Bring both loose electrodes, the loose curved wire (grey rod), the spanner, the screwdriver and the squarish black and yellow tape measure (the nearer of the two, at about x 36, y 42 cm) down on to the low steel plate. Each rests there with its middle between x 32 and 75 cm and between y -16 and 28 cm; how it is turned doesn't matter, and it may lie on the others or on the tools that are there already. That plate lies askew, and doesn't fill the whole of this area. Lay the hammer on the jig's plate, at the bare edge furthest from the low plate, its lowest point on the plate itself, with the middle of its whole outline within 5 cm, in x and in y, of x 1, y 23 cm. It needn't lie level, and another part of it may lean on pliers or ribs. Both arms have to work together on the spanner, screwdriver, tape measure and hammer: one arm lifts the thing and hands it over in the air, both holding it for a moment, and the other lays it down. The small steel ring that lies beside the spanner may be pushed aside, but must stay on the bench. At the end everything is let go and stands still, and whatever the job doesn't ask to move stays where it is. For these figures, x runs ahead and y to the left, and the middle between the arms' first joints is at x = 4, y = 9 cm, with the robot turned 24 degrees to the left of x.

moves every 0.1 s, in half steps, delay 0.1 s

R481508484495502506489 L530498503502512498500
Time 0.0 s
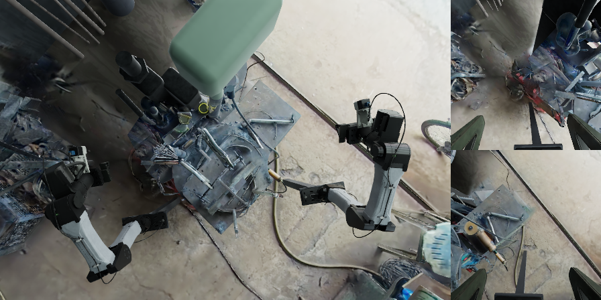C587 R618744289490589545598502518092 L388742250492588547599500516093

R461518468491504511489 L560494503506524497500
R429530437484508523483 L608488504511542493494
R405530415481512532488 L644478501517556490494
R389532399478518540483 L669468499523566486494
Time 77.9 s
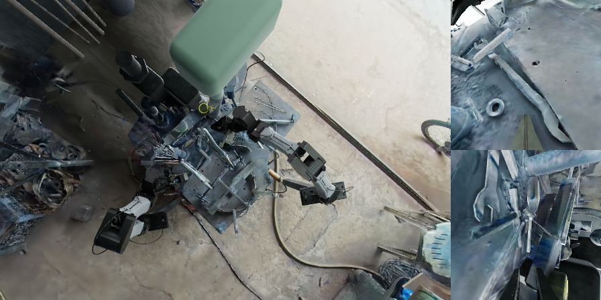C587 R488804293412547498453413517019 L460815241578551536534513407000

L458522516501490512500
L467520511499492510500
L473518508499494510500
L488504505504498504500
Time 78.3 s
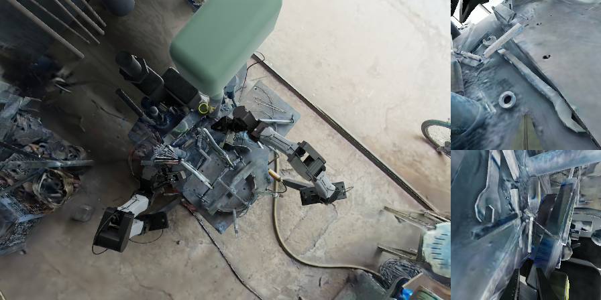C587 R488804293412547498453413517019 L458815243578551536534514407000

L500492504508504499500
L500480500506502499500
L500468500506502499500
L500468502502494500500
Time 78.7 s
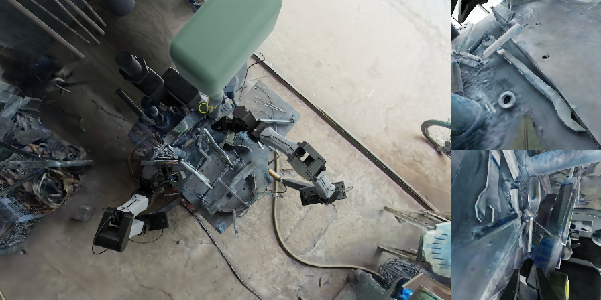C587 R488804293412547498453413517019 L457815242578553535534512407000

L501468508500486500500
L501474510496476500514
L497480510490470501506
L491486507486466503509
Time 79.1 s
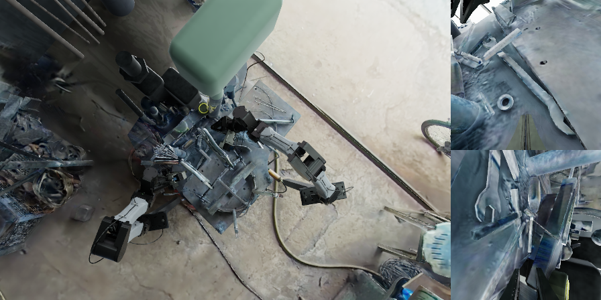C587 R488804293412547498453413517019 L459812242575554538539510409008

L489490505484462503505
L489488507484462503516
L487490507484460503512
L487488509486460501517
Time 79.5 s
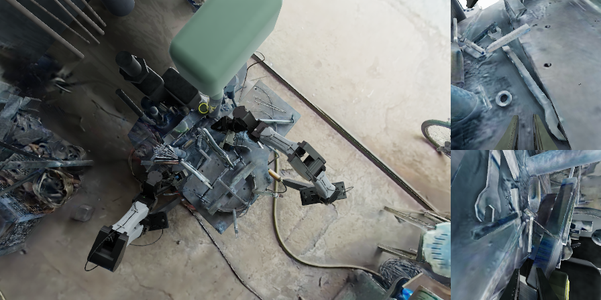C587 R488804293412547498453413517019 L459812240567562542552501415023

L489484515488462501511
L489482515490464501516
L492476519492466499511
L496472522500474498506
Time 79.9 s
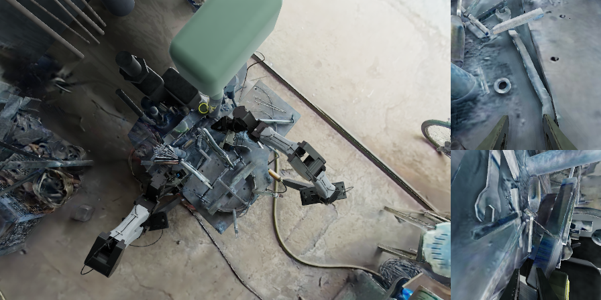C587 R488804293412547498453413517019 L458813238558569544564495424045

L496472524504482496500
L498474524509488495500
L498474520509492495500
L500474518509494495500
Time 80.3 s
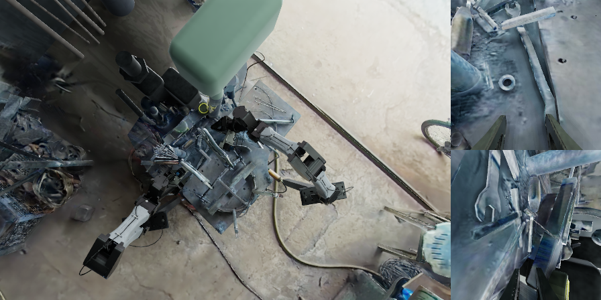C587 R488804293412547498453413517019 L458813239555570546569494428045

L502474518509496495500
L501478516508498497500
L501484510506498497500
L501490506
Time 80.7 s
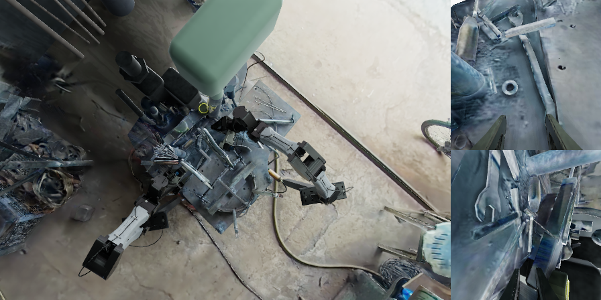C587 R488804293412547498453413517019 L458810241556567549570494428045

L500496504
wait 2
R476510498500496500500
R452518496500492502500
R436524496502492502500
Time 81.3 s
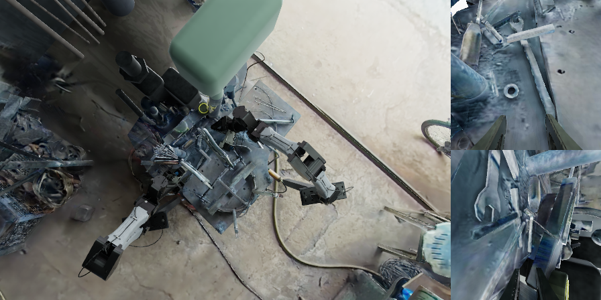C587 R488804293412547498454413517019 L459810241556566550570495428045

R435534488500490500500
R455528486498492498500
R472516493
R486506499
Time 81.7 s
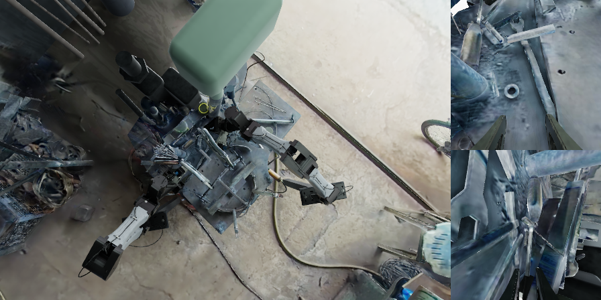C587 R480808292412547495453413515019 L458810241556566550570495429045

R488504501
R488506499
R488506499
R492508497
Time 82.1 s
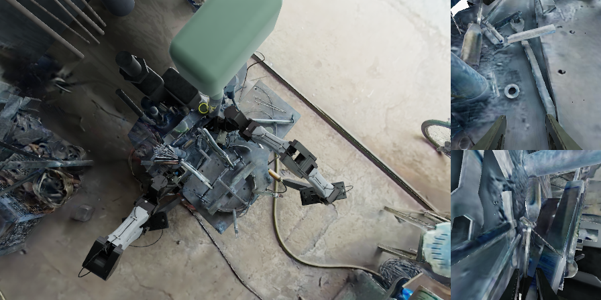C587 R479807293412546495453413515019 L458810241556566550570495429045

R494508495
R497506494
R496502496
R498498498
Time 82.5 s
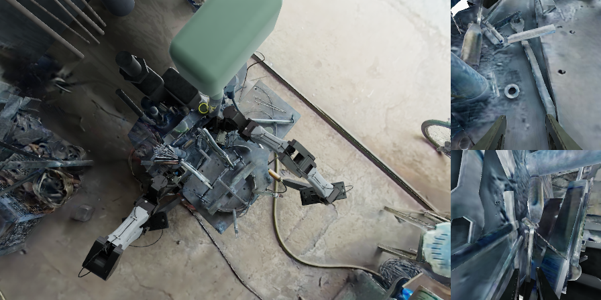C587 R479809292412547494453413515019 L458810241556566550570495429045

hold
hold
hold
R500500500500500500481
R500500500500500500481
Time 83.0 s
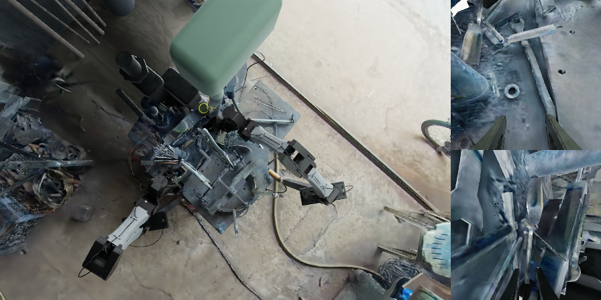C587 R478809292412547494453413515005 L458810241556566550570495429045

R500500500500500500495
R504504498
R504506498
R504506498
R504506498
R502504498
R504506498
R502504498
R504506498
R504506498
R504506498
R502504498
R502504498
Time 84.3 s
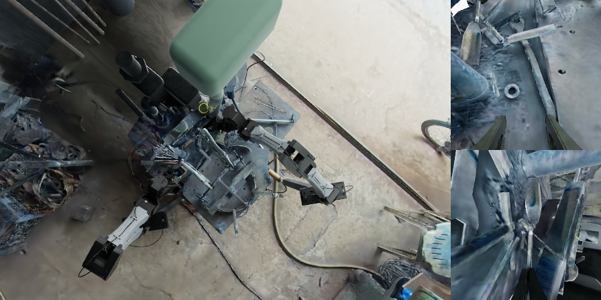C587 R478808292411546494454413514005 L458810241556566550570495429045

R502506498
R502504498
R502504498
R502504498
R502504498
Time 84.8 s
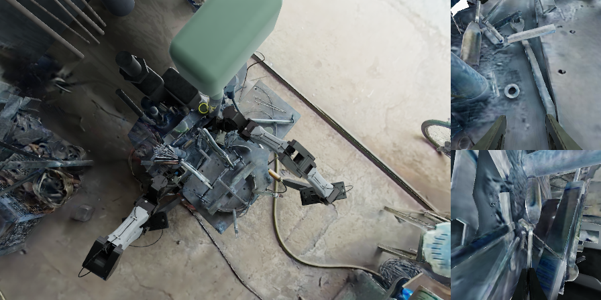C587 R478808292411546495454413515005 L458810241556566550570495429045

R502504498
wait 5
R506496503502500504496
R509492507501500510496
R521480508499500516496
R531468509496500522496
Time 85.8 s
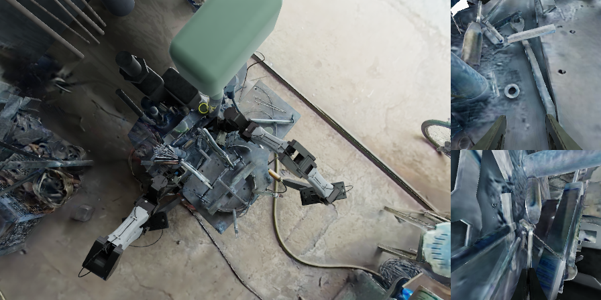C587 R479808292410543496457411513005 L458810241556566550570495429045

R553454509490504517496
R571440517487510513496
R588444522482516504496
R592446529482522498497
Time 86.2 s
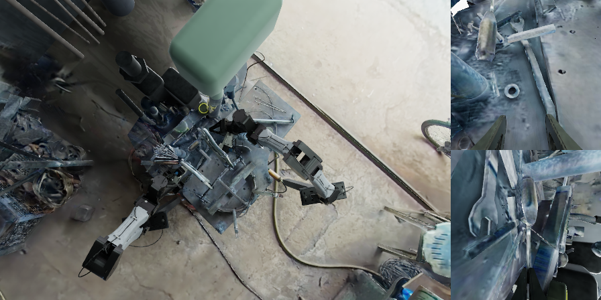C587 R487805291408539497461409515004 L458810241556566550570495429045

R594450529482526496497
R589434532488530499496
R595438533490532501497
R592442529491532505497
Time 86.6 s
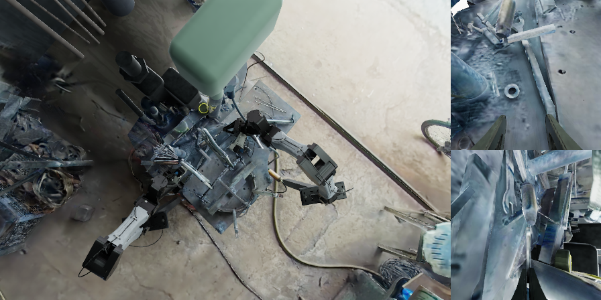C587 R506804290412547504456415530004 L458810241556566550570495429045

R578434527495532512497
R571434531499532516497
R543436536501526516497
R515436536503518516497
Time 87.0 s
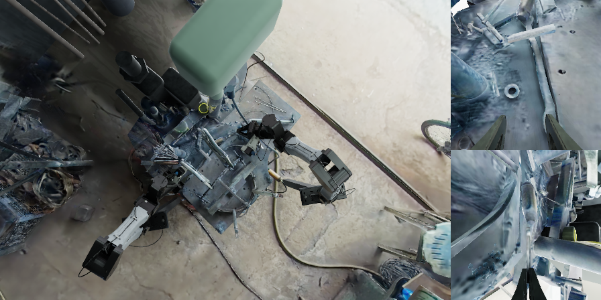C587 R519803289413548513459417538004 L458810241556566550570495429045

R497436536505512516497
R493436533505510516497
R493434533505508514497
R493434533505508514497
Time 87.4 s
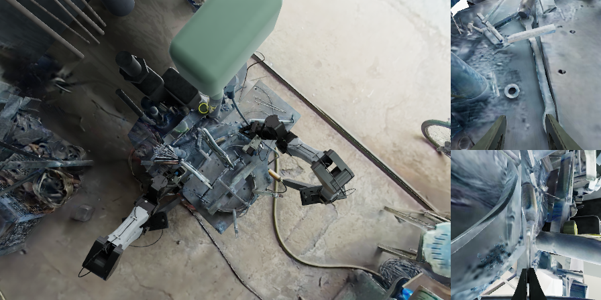C587 R520803290413548514461417540004 L458810241556566550570495429045

R491438531507506515497
R488450523507504513497
R491466515503502508497
R493482507
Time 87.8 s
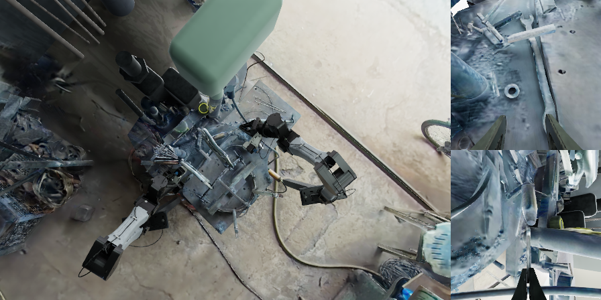C587 R519797293411543518467414539004 L458810241556566550570495429045

R496492504
hold
hold
hold
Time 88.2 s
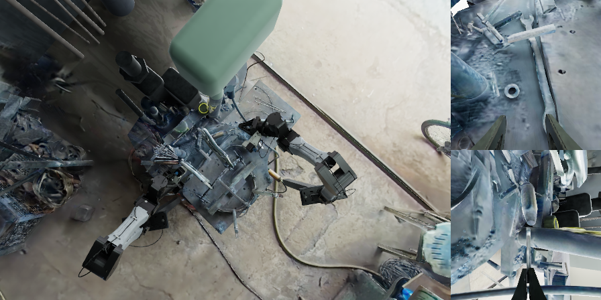C587 R519795294411542519468414539004 L458810241556566550570495429045

R517486490498508502497
R532472479496516504497
R562448458493532511497
R581438445488542517497
R589438430483540527497
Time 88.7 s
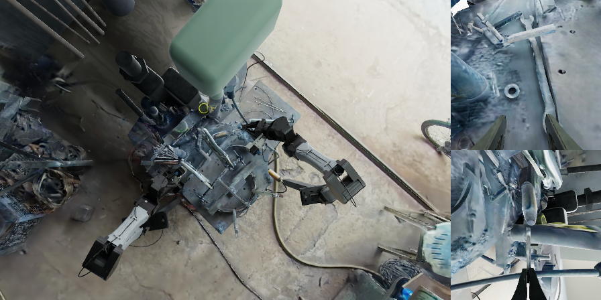C587 R527784289411535530479411541004 L458810241556566550570495429045

R583436423481536532497
R573444406481522536497
R566448398480514538497
R558452391482504539497
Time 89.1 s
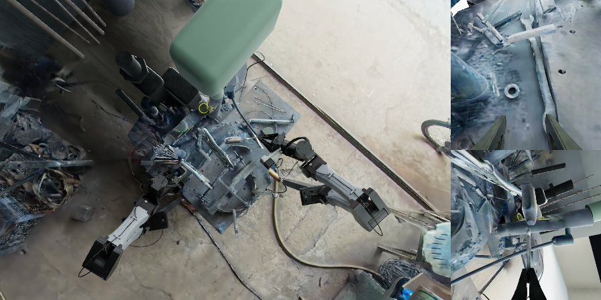C587 R540767275410515540505410544004 L458810241556566550570495429045

R552454388482498539497
R549458384485490537497
R545464384485486535497
R539480379487480529497
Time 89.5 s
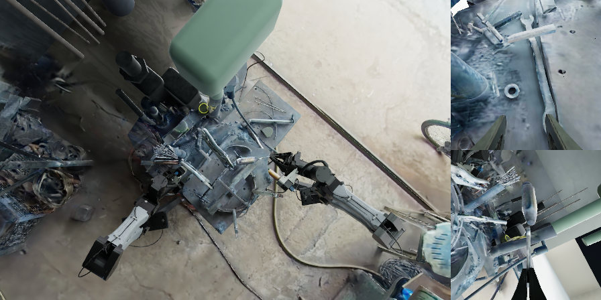C587 R549751254406491533525414545004 L458810241556566550570495429045

R533486379490476525497
R525498378492472519497
R519506379493470513497
R505528382496470502497
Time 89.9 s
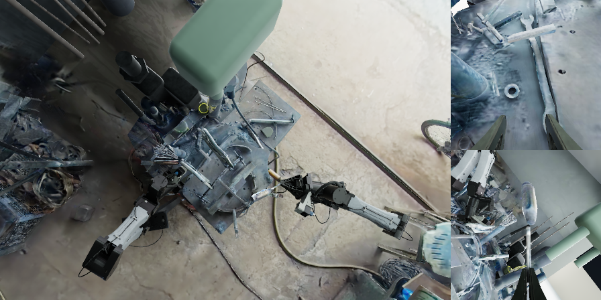C587 R555743228404473511529419551004 L458810241556566550570495429045

R495542383503472492497
R476576393513478473497
R463600400520484460497
R448626411527494448497
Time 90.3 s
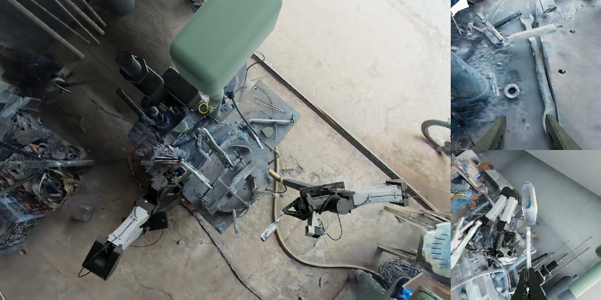C587 R556744207404474486514419557004 L458810241556566550570495429045

R442638412531498443497
R440638426529506442497 L508484481501506492500
R442626436527512446497 L516468459503512484500
R436614452518528453497 L535442427507524472500
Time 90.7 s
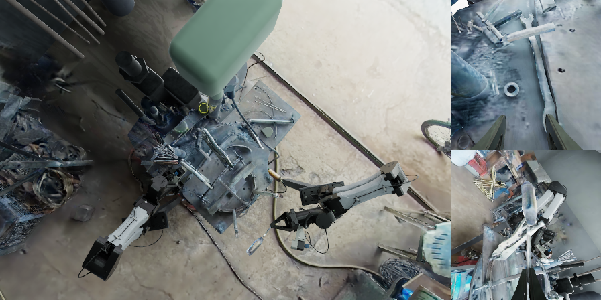C587 R547767189403510476480412543004 L458809240556566550570495429045

R429614461512540459497 L551422400507536465500
R425614487507562470497 L568420374505550462500
R425614507506578480497 L573420360505556462500
R433592526506586497497 L578438351505560470495
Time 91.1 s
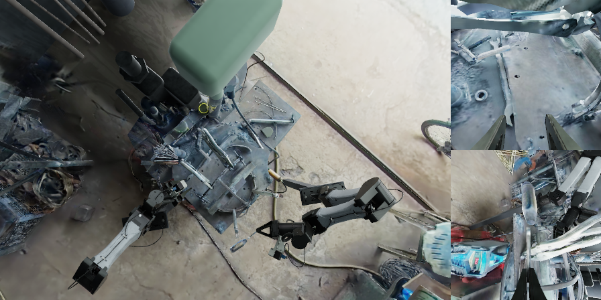C587 R535788181407536495465415539004 L465798225574552542554490416045

R444574539509588509497 L578452351504558476495
R462548543512578517497 L577474356503554484500
R476536540514566519497 L576490368505548488500
R497528534513544513497 L570516396504534498500
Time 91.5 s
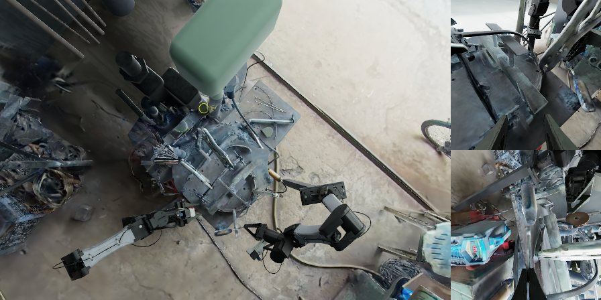C587 R523800183413535534483413546004 L482787196593534508513490401042

R510528527511528509497 L562542417501522508500
R514524517510516505497 L547548450503508512500
R511524511510510503497 L539542473503500512500
R512518505510508503497 L525514492504496504500
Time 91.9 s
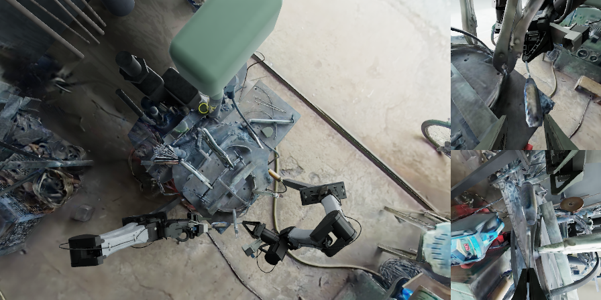C587 R522803186415531543491412546004 L490797184591542498502491400042

R512516505510506501497 L518494500
R512514505510506499521 L518474500501498492500
R512514503510504499521 L518474498501498492500
R512516503510504499514 L516476497501500494500
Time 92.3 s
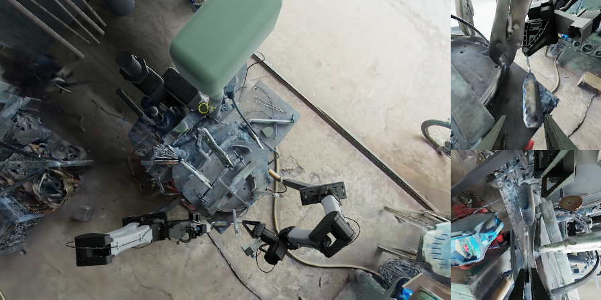C587 R522802187415530544493411546023 L490799184590544500504492400042

R512516503508502497500 L516476497
R508512503506502499500 L514476497499500494500
R506506503 L510484497
R504506502 L504494498
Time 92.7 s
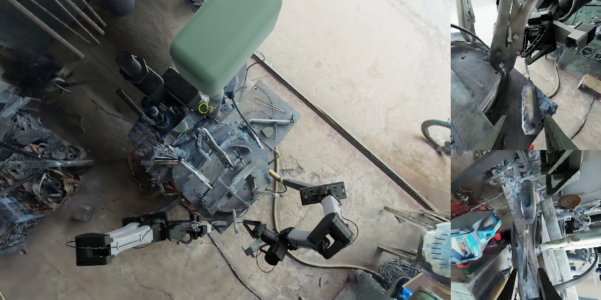C587 R523804187416529547493410543023 L492797184591542500504492400042

R502504502 L502496500
hold
R502504502
R502504502
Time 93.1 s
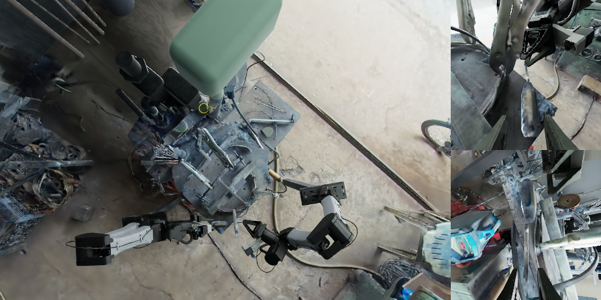C587 R523804187416528547493410543023 L492796184591541500504492400042

R502504502
R502504502
R502504502
R502504502
R502504502
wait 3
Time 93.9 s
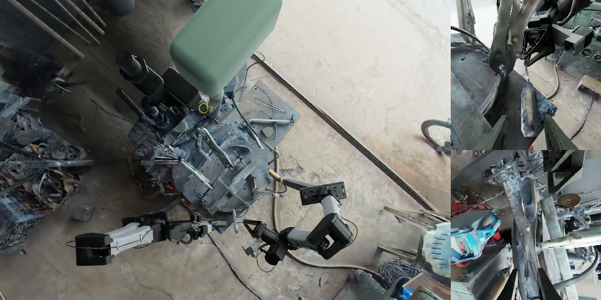C587 R524804187416528547493410543023 L492796184591541500504492400042

hold
R517496490 L510512497504498502500
R534490479 L519528494505496507500
R549480470 L527542494509492511500
R551460469489502509500 L526550498511488513500
R528452478484506517500 L524544502509486511500
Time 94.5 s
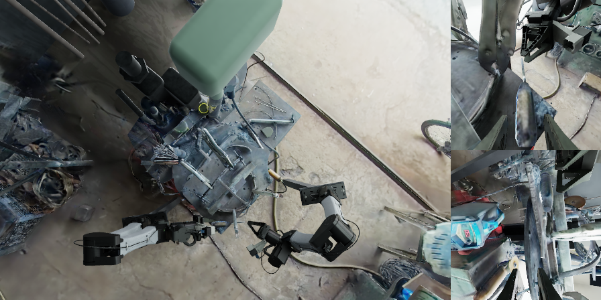C587 R532808184417533546483408534023 L496801182589545502504495400042

R505452484480508520500 L520538506509486509500
R495460491484508519500 L509524509505490507500
R493464491489506515500 L501514510504492504500
R491464491489504513500 L493514507504496504500
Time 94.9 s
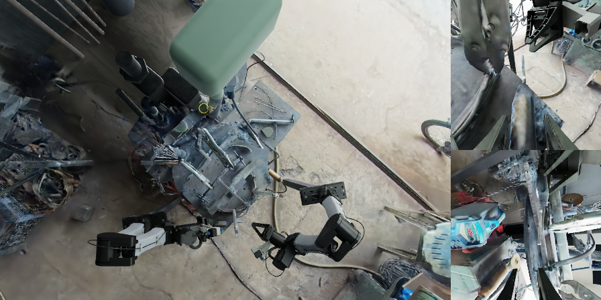C587 R534806183417532546487409539023 L499804182588547507508498400042

R491464489491504513500 L493514505502496504500
R491468489491502511500 L494514503502498504460
R495480493495502508500 L496514504502498504460
R498492498 L496514502502498504475
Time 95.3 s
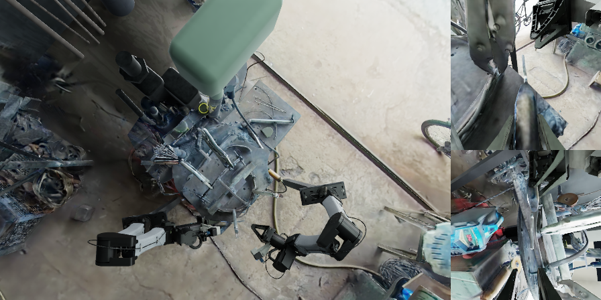C587 R533802182416529546492410542023 L499804183588547508510499400026

L496514500502500504475
L496514500500500504475
L496514500
L494514499
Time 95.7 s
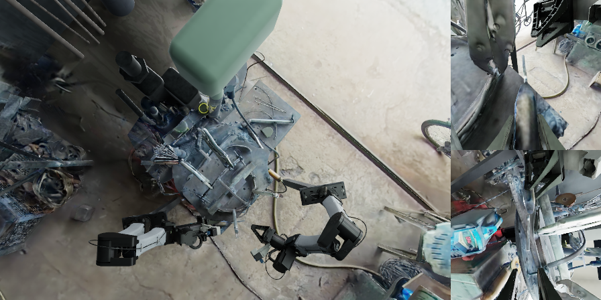C587 R532801182416528546493410543023 L499804183588546508510499401026

L494512499
L494512499
L494512499
L494512499
L494512499
L494512499
L494512499
L494512499
L494512499
L494512499
L494512499
L494512499
L494512499502500504514
L494512499502500504510
L494512499502500504508
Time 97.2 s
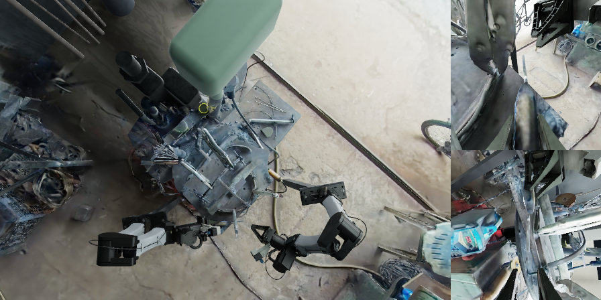C587 R532801182416528546493410543023 L499805183588547510512499401036

L494508497
L494508497
L494508497
L494508497
L494508497
L494508497
L494508497
L494508497
L494508497
L494508497
L494508497
L494508497
L494508497
L494508497
L494508497
L494508497
L494508497
L494508497
L494510495
L495512493
L495512493
